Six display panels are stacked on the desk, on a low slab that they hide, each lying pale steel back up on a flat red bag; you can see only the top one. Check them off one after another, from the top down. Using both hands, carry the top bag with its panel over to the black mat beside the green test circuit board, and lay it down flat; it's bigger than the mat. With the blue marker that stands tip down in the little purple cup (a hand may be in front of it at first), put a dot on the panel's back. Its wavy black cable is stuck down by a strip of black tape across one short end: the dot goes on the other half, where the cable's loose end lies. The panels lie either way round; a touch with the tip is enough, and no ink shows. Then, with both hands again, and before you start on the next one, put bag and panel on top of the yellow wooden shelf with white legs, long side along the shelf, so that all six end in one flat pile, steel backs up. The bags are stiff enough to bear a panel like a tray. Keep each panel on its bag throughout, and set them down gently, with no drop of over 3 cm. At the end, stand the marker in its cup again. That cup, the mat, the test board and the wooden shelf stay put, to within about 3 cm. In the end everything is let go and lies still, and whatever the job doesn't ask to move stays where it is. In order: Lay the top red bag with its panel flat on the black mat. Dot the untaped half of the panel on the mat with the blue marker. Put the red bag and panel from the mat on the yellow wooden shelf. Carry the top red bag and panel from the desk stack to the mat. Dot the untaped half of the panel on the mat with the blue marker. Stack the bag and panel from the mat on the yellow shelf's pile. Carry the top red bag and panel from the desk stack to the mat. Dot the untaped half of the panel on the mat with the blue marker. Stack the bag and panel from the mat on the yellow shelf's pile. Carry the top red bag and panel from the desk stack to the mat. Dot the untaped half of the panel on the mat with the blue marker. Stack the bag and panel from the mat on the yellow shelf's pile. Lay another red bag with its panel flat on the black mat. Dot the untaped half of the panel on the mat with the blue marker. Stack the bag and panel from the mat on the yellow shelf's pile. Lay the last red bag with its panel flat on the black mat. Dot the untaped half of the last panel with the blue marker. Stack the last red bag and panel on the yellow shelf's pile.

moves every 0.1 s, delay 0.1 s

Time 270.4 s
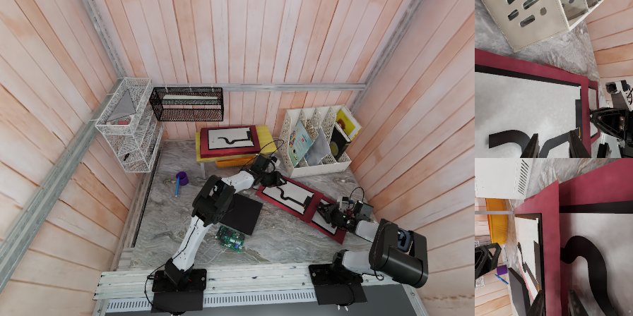C551 R596714350448553567543584467021 L561705376585552508551421466026

R499498504
R502498503501501499495
R502498502501501500495
R501498502501500500494
R501498502501500500494
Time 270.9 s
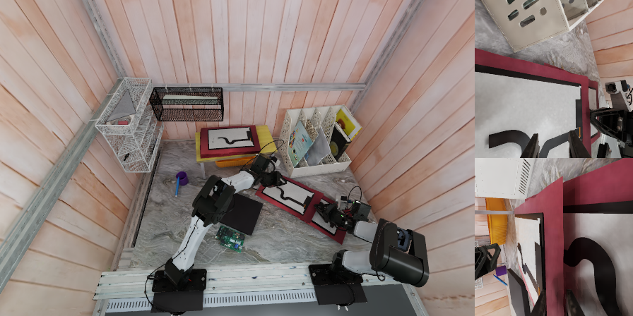C551 R595715350449553568543584467015 L561705376585552508551421466026

R501498502501500500494
R500498502501500500495
R500498502501500500495
R500498502501499500495
R500498501501499500495
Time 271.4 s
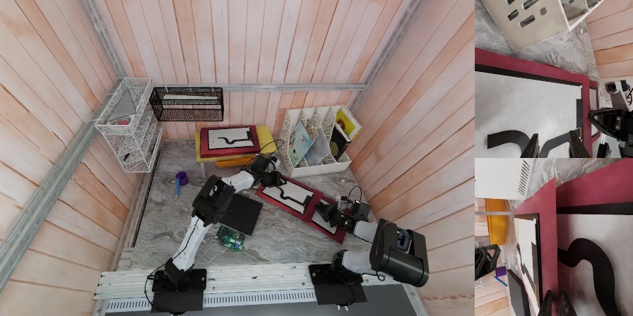C551 R596715350450553568543584467006 L561705376585552508551421466026

R500498501501499500495
R500498501501499500495
R500498501
R500498501
R500498501501500500507
R504497498503498498500
R508496495505496497500
